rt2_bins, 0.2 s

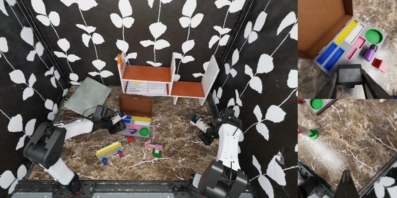R 228 -343 153, 29 29 -91, 71 -70 0, 0. L 344 101 52, 34 -60 -73, -87 -50 0, 50. Camera -131 -64 882, 65 -1 -76, 0 -100 2

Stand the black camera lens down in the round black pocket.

0 128 128 128 128 128 128 255 128 128 128 128 128 128 235
